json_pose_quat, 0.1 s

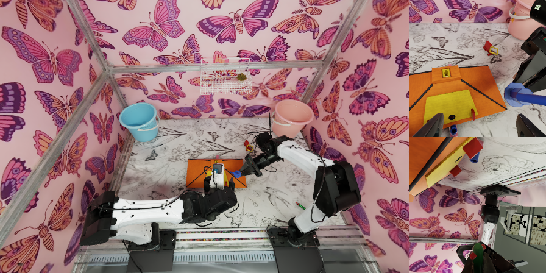R 222 -79 178, -28 83 -48, -90 -40 -18, 7. L 189 -4 218, 84 -35 -41, -31 -94 18, 69. Camera -118 65 872, 63 0 -78, -2 -100 -2
{"right": {"position": [0.222, -0.079, 0.178], "rotation": [0.338, -0.746, 0.429, 0.381], "gripper": 0.007}, "left": {"position": [0.189, -0.004, 0.218], "rotation": [0.157, 0.837, -0.085, 0.518], "gripper": 0.069}}

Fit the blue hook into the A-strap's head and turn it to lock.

{"right": {"position": [0.209, -0.065, 0.182], "rotation": [0.335, -0.697, 0.449, 0.448], "gripper": 0.000}, "left": {"position": [0.166, -0.008, 0.237], "rotation": [0.197, 0.819, -0.113, 0.527]}}
